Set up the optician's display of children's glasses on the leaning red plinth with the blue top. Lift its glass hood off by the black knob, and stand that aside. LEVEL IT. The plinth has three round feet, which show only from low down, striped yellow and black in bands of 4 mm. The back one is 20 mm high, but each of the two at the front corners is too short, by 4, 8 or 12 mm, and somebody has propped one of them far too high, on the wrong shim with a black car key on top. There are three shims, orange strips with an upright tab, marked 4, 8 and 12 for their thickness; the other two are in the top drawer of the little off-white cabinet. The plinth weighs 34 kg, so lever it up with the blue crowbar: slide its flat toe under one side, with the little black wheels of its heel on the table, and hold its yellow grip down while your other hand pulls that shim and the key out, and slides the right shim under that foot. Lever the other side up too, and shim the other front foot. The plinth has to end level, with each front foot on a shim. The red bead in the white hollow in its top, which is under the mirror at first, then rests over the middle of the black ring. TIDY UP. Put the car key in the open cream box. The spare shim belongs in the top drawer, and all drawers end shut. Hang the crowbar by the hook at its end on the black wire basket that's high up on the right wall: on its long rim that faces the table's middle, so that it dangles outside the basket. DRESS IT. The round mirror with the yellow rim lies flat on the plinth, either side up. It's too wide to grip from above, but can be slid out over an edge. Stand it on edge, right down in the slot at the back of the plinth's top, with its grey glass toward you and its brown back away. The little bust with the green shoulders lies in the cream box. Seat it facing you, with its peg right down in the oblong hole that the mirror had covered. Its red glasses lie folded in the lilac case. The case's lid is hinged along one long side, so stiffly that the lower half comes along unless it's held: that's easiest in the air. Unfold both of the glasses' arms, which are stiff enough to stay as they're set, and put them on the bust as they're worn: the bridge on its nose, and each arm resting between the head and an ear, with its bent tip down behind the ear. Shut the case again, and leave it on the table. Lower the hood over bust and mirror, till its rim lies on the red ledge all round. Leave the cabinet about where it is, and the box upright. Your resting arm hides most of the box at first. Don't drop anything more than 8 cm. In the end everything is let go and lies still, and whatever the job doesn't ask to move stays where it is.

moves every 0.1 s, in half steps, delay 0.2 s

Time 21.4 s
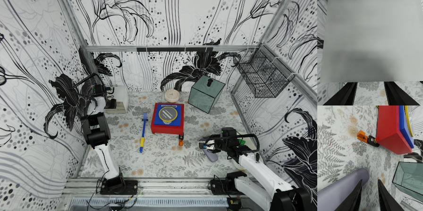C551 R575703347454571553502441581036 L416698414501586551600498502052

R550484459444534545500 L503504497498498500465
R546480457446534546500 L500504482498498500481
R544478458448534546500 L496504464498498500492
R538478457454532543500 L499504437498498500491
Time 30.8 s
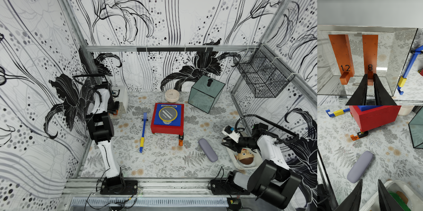C551 R598694340445574538557500582036 L426695393501600506600499507011

L502486498
L500472500511502502490
L500456502517502503490
L501440504523502501490
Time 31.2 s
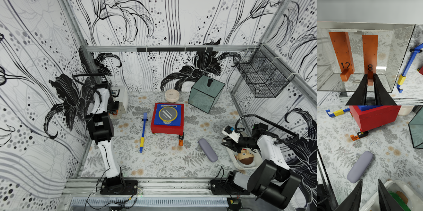C551 R598694340445574538557500582036 L426694392501600505600498507011

L501422504529502502490
L501414506533502503490
L499416504533500501490
L499438504527500500490
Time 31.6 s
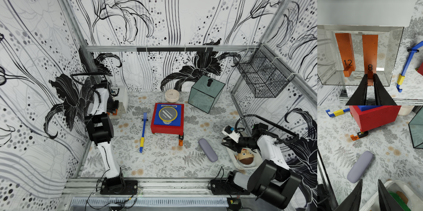C551 R598694340445574538557500582036 L426690392501599510600499506011

L497458505518500500490
L498474502512500499490
L498478502510500500490
L498478502510500500490
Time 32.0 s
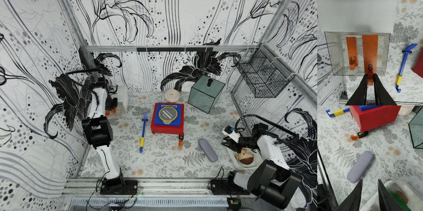C551 R598694340445574538557500582036 L426683392500598519600499506011

L498478502510500500490
L498478502510500500490
L498478502508500500490
L500486502506502501490
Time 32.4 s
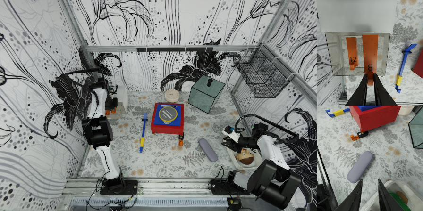C551 R598694340445574538557500582036 L426683393500598520600498506011

hold
hold
hold
hold
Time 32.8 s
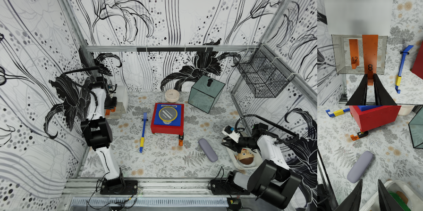C551 R598694340445574538557500582036 L426680393500597524600498506011

hold
L506500491
L514498481
L532492460498498500490
L548480445
L545478453500496500490
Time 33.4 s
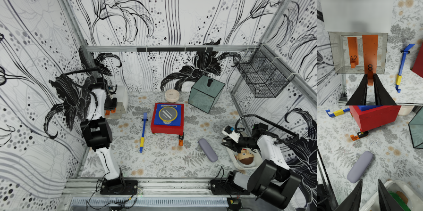C551 R598694340445574538557500582036 L426681392500597522600498506011

L549478453500494502490
L548486449498492500490
L555494433494490501490
L541492452496492501490
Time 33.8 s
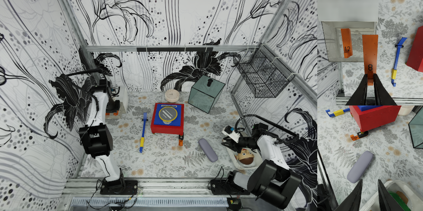C551 R598694340445574538557500582036 L434678383501597523600497505011

L541492454498490502490
L547500453497488503490
L561506442493488504490
L547500459495490503490
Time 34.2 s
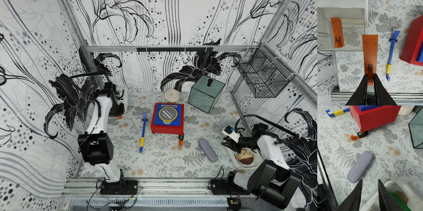C551 R598694340445574538557500582036 L442676374502597523600497506011

L545502462497488503490
L549510461495486503490
L562518454493486504490
L550510467495488503490
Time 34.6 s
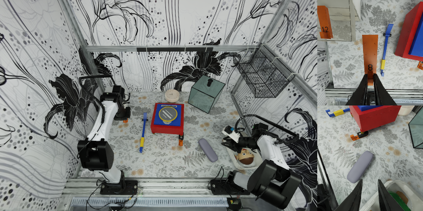C551 R598694340445574538557500582036 L451676369503598522600496506011

L547512470497486503490
L551514469497484505490
L561520462495484505490
L550514475497486505490
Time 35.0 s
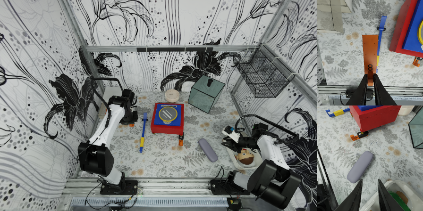C551 R598694340445574538557500582036 L463678362503598519600496508011

L546514476499484504490
L548516475499482504490
L563518468497484507490
L548514475499486504490
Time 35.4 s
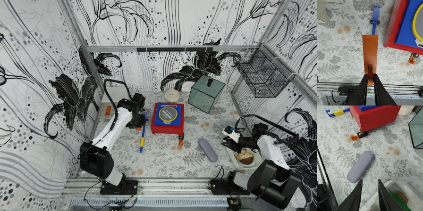C551 R598694340445574538557500582036 L473680357503598517599495509011

L546516478497484507490
L548522475497484507490
L561526471495484507490
L548526477495486507490
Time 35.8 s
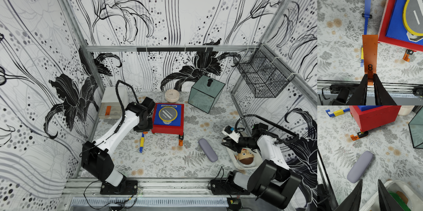C551 R598694340445574538557500582036 L484681352504598517599494511011

L547528480494484509490
L553528478496484509490
L566526474496484509490
L552518483499488506490
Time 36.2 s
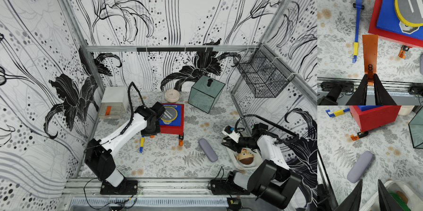C551 R598694340445574538557500582036 L493684347504599515599494513011

L552514487501486506490
L557516482499486506490
L571520477497484507490
L553520478498488509490
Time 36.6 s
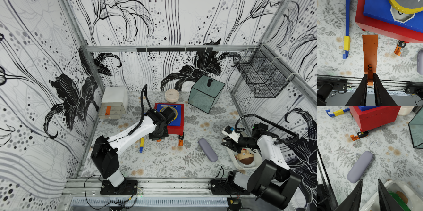C551 R598694340445574538557500582036 L504686342504599514599494515011

L551520479499486506490
L554520476499486506490
L572522472497486507490
L555520478498488509490
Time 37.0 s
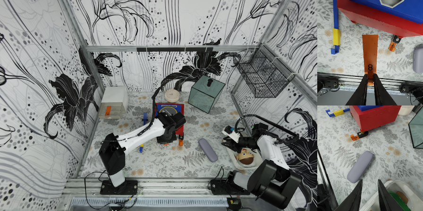C551 R598694340445574538557500582036 L513689338504599512598494517011

L553524478498488509490
L554526476498486509490
L567528471496488509490
L550528475496490509490
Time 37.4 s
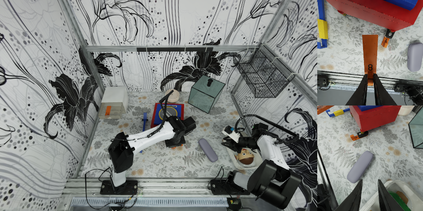C551 R598694340445574538557500582036 L525691334504599512598493520011

L547534482496490509490
L549540491496488509490
L567548496496488509490
L548544494496490511490
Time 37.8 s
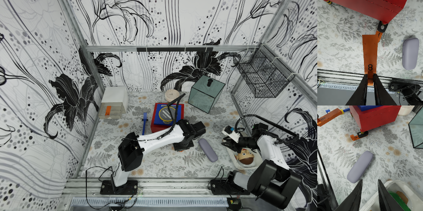C551 R598694340445574538557500582036 L536693331505599511597493522011

L544550495494492511490
L544552503494490511490
L558558512496490509490
L538554506496492511490
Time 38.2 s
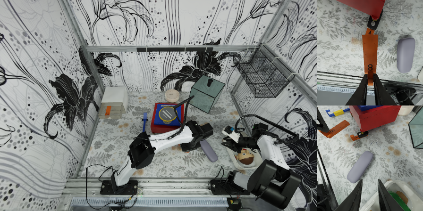C551 R598694340445574538557500582036 L546698332505599510597492524011

L523564501495494513490
L514566499495494513490
L520568500496494511490
L512558499498496511490
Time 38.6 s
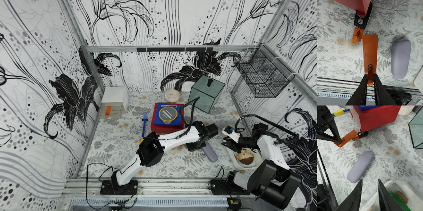C551 R598694340445574538557500582036 L554705334506599509596492527011

L505556497498496511490
L501548494500496508490
L499550494500496508490
L492556491498498511490
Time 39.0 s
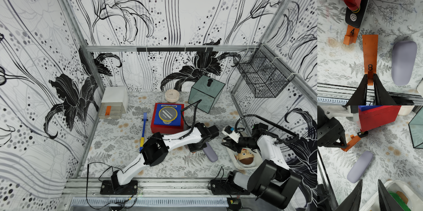C551 R598694340445574538557500582036 L557711335505600508596493528011

L490556492499498513490
L490554492499498513490
L490552492499498513490
L488554490499498513490
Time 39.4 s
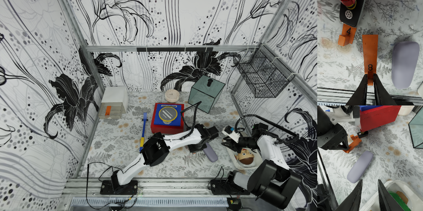C551 R598694340445574538557500582036 L558714336506600508596492528011

L486554491499498513490
L486548491499498513490
L488540490499496513490
L490534492499496513490
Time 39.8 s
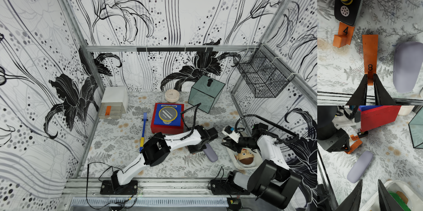C551 R598694340445574538557500582036 L558717336506600508596492528011

L488534490499498513490
L486534491499498513525
L488532490499498513525
L486528493499498513520
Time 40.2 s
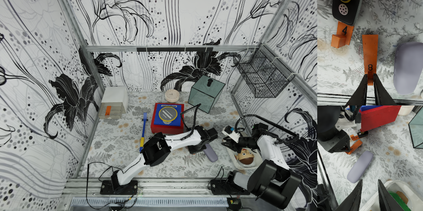C551 R598694340445574538557500582036 L558718336506599508596492528013

L487522495498498511500
L490508500501498506500
L495496503
L497492505
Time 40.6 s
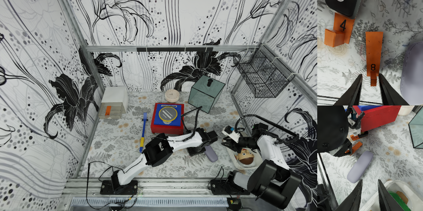C551 R598694340445574538557500582036 L557722334502600506596497528033

L498492502
L498492500
L500494500
L500494500
